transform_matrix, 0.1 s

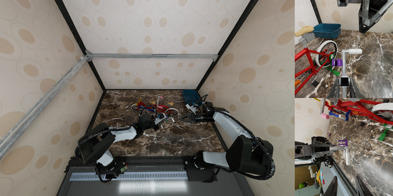R 250 -202 191, 18 86 -48, 27 -51 -82, 31. L 256 -69 163, 39 -88 -28, -92 -38 -10, 16. Camera -55 63 793, 65 -1 -76, -1 -100 1
right matrix: 0.947 0.267 0.177 0.250 -0.015 -0.514 0.858 -0.202 0.320 -0.815 -0.483 0.191; gripper: 0.031
left matrix: 0.015 -0.920 0.391 0.256 -0.302 -0.378 -0.875 -0.069 0.953 -0.105 -0.283 0.163; gripper: 0.016

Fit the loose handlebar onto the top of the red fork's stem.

right matrix: 0.947 0.267 0.177 0.250 -0.015 -0.514 0.858 -0.202 0.320 -0.815 -0.483 0.192; gripper: 0.032
left matrix: 0.002 -0.926 0.378 0.257 -0.243 -0.367 -0.898 -0.083 0.970 -0.090 -0.226 0.175; gripper: 0.000
